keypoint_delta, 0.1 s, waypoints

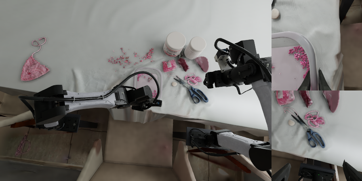R 349 647 205, -3 99 16, 99 0 13, 90. L 57 809 148, 50 86 10, -14 20 -97, 12. Camera 850, 0 97 24, 100 0 0

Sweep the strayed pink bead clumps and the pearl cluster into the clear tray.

R499501500497501499506499503 L495515497499498508496503484
